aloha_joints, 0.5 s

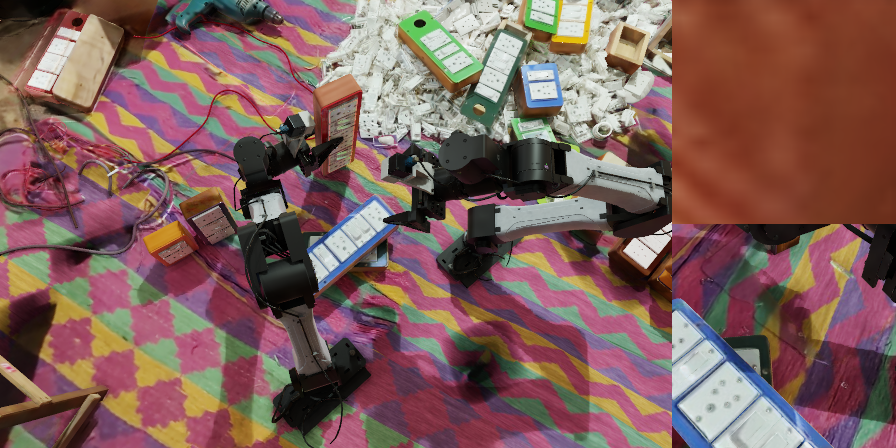R joints 45 38 55 -55 0 -1, 155 -72 258, 55 56 -62, 71 -70 1, 94. L joints -23 119 64 59 78 -2, 347 -95 190, -18 -98 2, -98 18 -4, 44. Camera -26 212 1073, 24 -20 -95, -65 -76 0
[-0.399, 2.075, 1.114, 1.036, 1.357, -0.035, 0.47, 0.787, 0.667, 0.964, -0.967, 0.001, -0.010, 1.00]

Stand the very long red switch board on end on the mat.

[-0.407, 2.129, 1.086, 1.052, 1.344, -0.014, 0.00, 0.787, 0.667, 0.964, -0.967, 0.001, -0.010, 1.00]
